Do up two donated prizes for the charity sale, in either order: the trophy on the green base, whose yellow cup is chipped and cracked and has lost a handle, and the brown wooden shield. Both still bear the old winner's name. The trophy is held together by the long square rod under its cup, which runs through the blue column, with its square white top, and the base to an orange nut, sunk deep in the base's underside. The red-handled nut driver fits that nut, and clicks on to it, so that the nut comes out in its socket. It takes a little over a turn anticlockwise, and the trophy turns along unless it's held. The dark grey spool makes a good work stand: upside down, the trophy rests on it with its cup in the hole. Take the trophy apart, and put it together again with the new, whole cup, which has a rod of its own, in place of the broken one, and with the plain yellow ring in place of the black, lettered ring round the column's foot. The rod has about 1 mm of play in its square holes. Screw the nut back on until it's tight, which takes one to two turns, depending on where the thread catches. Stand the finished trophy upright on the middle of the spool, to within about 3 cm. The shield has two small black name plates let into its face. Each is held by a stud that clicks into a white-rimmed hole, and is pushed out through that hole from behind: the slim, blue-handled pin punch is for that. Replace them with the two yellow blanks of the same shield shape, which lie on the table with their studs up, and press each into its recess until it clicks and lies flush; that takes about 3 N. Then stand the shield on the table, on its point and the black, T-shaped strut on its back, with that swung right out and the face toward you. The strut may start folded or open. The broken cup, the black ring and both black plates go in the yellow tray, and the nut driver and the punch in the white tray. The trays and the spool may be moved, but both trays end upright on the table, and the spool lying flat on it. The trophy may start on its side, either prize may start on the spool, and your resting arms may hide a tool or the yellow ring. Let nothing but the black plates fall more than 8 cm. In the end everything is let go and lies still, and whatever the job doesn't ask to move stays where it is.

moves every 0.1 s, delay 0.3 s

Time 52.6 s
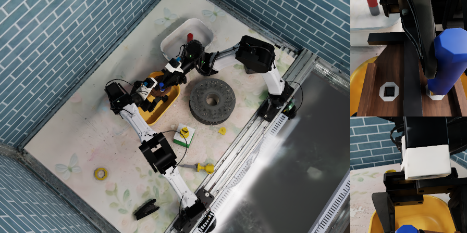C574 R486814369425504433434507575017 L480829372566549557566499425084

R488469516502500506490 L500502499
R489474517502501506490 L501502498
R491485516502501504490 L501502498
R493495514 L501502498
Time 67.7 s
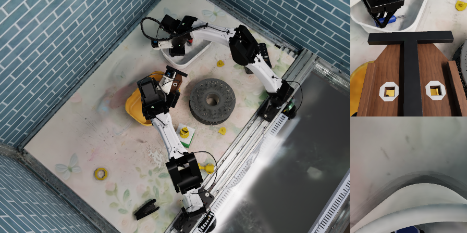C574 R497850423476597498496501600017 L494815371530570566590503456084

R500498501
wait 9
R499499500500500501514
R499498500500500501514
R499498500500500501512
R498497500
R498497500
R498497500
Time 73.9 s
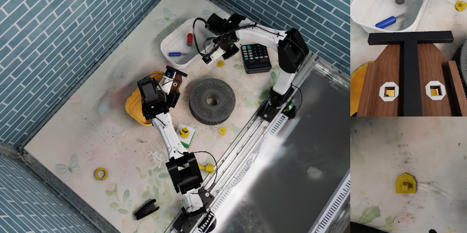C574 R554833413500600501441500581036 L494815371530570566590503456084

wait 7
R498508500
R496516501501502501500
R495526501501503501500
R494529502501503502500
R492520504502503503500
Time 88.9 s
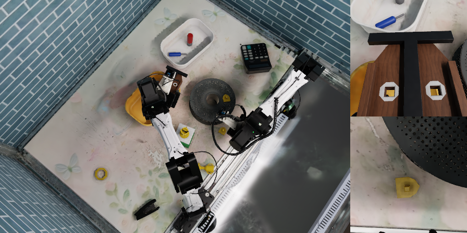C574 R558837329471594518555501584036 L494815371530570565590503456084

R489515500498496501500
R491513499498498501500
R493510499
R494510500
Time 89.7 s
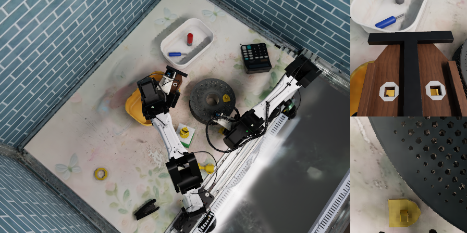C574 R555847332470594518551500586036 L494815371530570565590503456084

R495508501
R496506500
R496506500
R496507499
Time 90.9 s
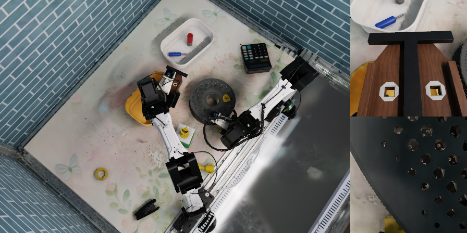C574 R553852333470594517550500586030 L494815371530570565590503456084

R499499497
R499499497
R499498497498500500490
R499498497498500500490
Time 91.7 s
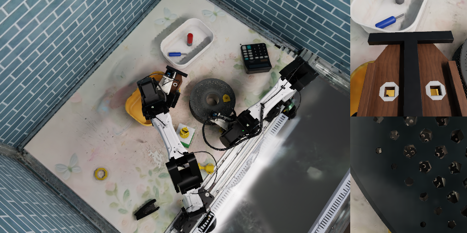C574 R553852333471594517551500586007 L494815371530570565590503456084

hold
hold
hold
hold
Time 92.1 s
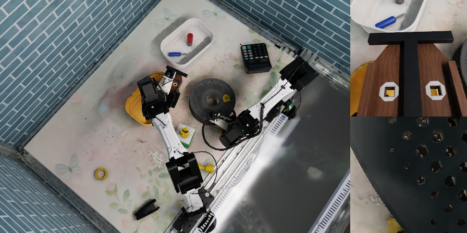C574 R553852332471594516550501586007 L494815371530570565590503456084

R506491505503500497495 L490500498500497500490
R512481510504500495495 L480500496500495500490
R512468506505499494495 L472500493500493500490
R512458502504497494495 L463500491500491500490
R509459499503497495495 L467500491500492500490
R508459500502494494495 L475500493500494500490
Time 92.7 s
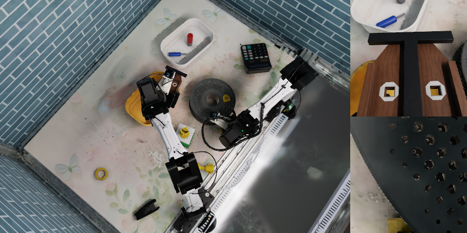C574 R554849333474595519550497586007 L491815370528570566591503458084

R509460503502491492495 L481500494500496500490
R507456502501489491495 L483500495500496500490
R507465503500490493495 L486500495500497500490
R502466508499488494495 L488500496
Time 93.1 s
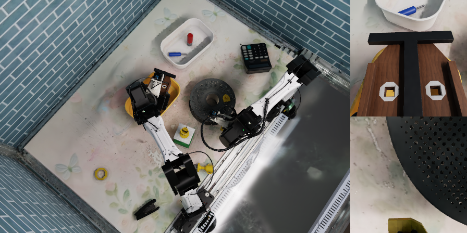C574 R553836331476595519547494588007 L482815367523570568593503465084

R499467513498486493495 L491500497500498500490
R491460513496483494495 L492500497
R494468508496486496495 L493500497
R492474512496483497495 L494500498
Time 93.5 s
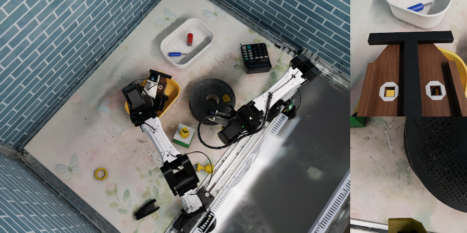C574 R551825332480597516537493593007 L479815366521570569594503467084

R489480518496480497495 L496500498
R484478519495480499495 L497500499
R478480522494478503495 L497500499
R477484522494476504495 L497500499
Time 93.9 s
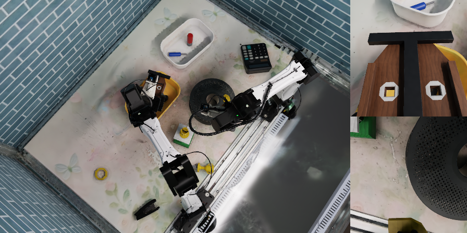C574 R546817336481598510525495597007 L478815366521570569595503468084

R478488521494476505495 L497500499
R475490523495477508495 L498500499
R473493523496477510494
R472495526497478511494
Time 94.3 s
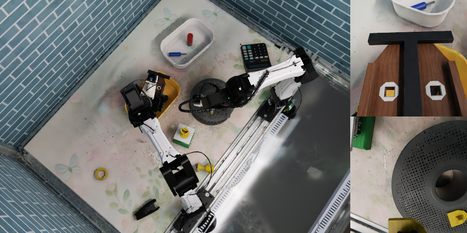C574 R539813347481598503510499600007 L477815366520570569595503468084

R475502529498481511494
R478509529499483510494
R481516529499484509494
R486512518499487508494
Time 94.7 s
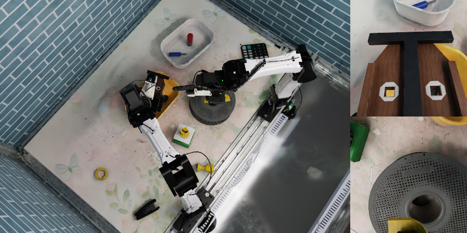C574 R532812357475597498496501600007 L477816365520570569595503469084

R488518516499490507494
R491525515499492506494
R494525513499494505494
R496525510499496505494
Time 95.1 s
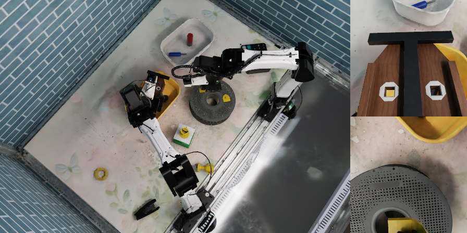C574 R528816369470595496485500599007 L477816365521570569595503468084

R496522503498497505494
R497520499498497504494
R497516497497498504494
R496513497498498504494
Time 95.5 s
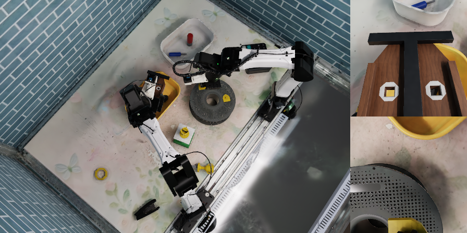C574 R529825373470595495482499598007 L477816365521570569595503468084

R496511496498499503494
R497511496498499503494
R497511496498499503494
R498513496497499502494
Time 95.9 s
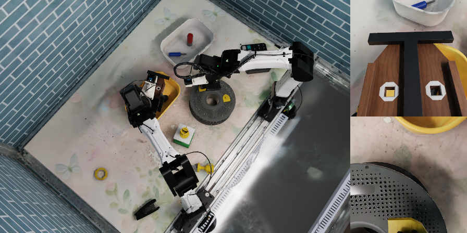C574 R529829374469595495481499598007 L477815365521570569595503468084

R498510496497499502494
R497510496497499502494
R498511496498499502494
R498510496
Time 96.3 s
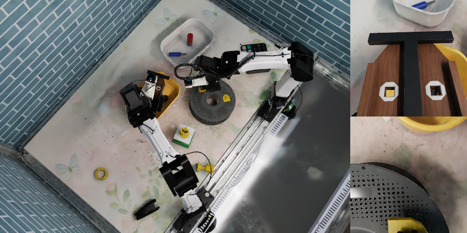C574 R529832374469595495481499598007 L477815366521569569595503468084

R498508496
R498505496
R499505496
R499505496
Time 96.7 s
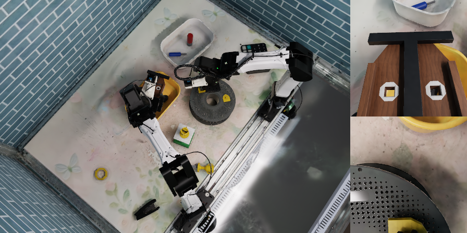C574 R529834374469595495481499598007 L477815366521569569595503468084

R500505496
R499503496
R498501497
R499500498
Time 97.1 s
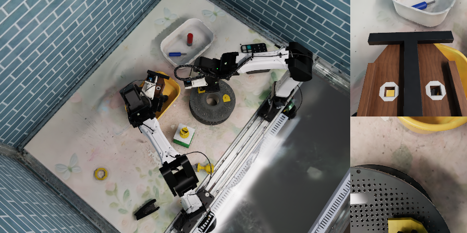C574 R529834373468595495481499598007 L477815366521569569595503468084

hold
hold
hold
hold
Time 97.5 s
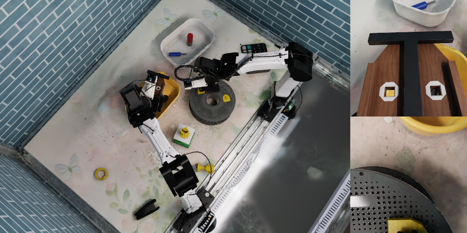C574 R529835373467594493480500598007 L477815366521569569595503468084

hold
R500499500500500500516
R500499500500500500516
R500499500500500500513
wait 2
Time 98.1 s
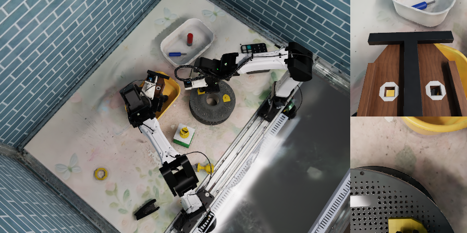C574 R529835373467594493480501598015 L477815366521569569595503468084

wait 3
R507493500500500498500
R515488499499500496500
R518475501499500497500
R516461503
R515453512501504502500 L503497501499497500490
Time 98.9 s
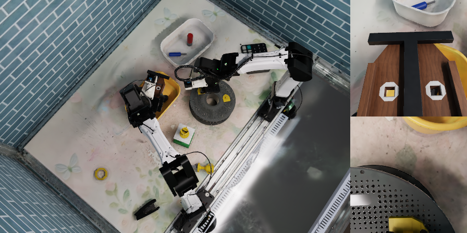C574 R530836372470595492480502598021 L477815366521569569595503468084

R517454518501507503500 L506494501497494501490
R518466517501507501500 L507492501496493501490
R523471520500509500500 L518488503497489503490
R526473522500510500500 L528483505498486505490
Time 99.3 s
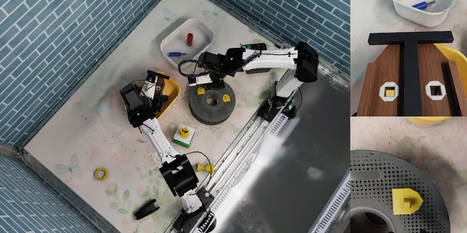C574 R534824375467594494483501599021 L477815366520570569595503469084

R522477519500509500500 L525482503499487505490
R520478515501508501500 L528483501501486506490
R518482511501507500500 L526487499502484506490
R519484511500507500500 L527492496502482506490
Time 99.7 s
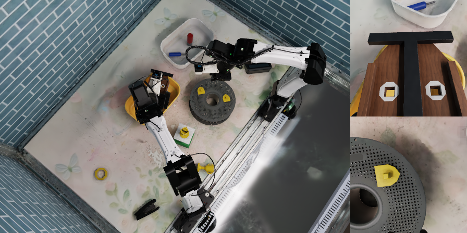C574 R541817383467594497495501600021 L486813368515573567597503475084

R518484512500507500500 L531491496504482505490
R515484511501507501500 L532488496507482504490
R513485508501506501500 L530486495509481504490
R511488506501504501500 L528486492511480503490
